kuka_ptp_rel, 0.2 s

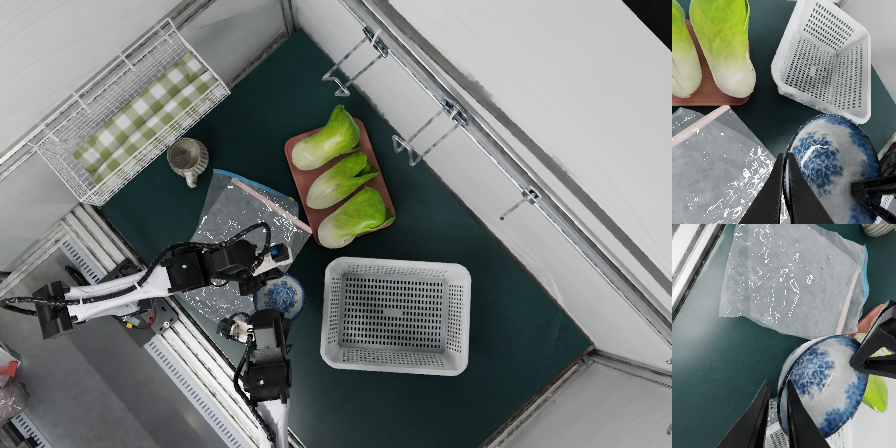R joints 55 100 89 -56 -6 -67, 227 38 166, 13 37 -92, 82 47 31, 18. L joints -24 78 57 -30 18 -8, 310 109 168, 42 -53 -73, -47 -82 33, 6. Camera 420 9 1398, 6 8 -100, 74 -67 -1

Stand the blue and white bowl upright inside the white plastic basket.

R: PTP_REL {A1 -0.03, A2 -0.13, A3 -0.18, A4 0.08, A5 -0.07, A6 -0.01}
R: GRIP(14.4)
L: GRIP(0.0)
